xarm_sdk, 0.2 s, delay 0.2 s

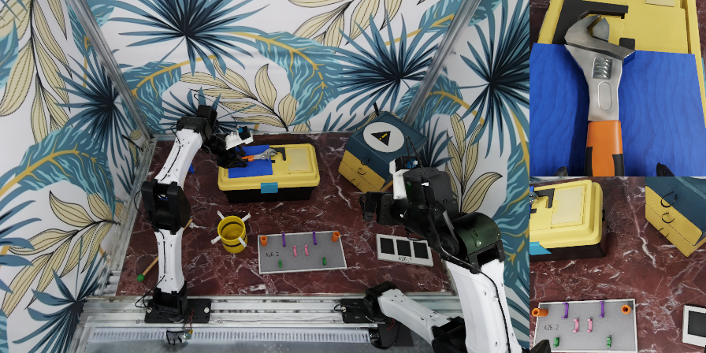R 188 -256 371, 68 13 -72, 4 -99 -14, 94. L 451 107 200, 6 -70 -71, -99 -15 6, 51. Camera -146 11 974, 56 2 -83, 0 -100 -2
right.set_servo_cartesian([188.0, -255.9, 370.8, -168.9, -42.7, -5.1])
right.set_gripper_position(850)
left.set_servo_cartesian([451.4, 107.1, 199.8, 175.3, -44.6, -78.3])
left.set_gripper_position(462)

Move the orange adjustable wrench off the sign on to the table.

right.set_servo_cartesian([188.0, -255.9, 370.8, -168.9, -42.6, -5.1])
left.set_servo_cartesian([458.8, 97.0, 196.6, 178.6, -44.5, -79.1])
left.set_gripper_position(457)
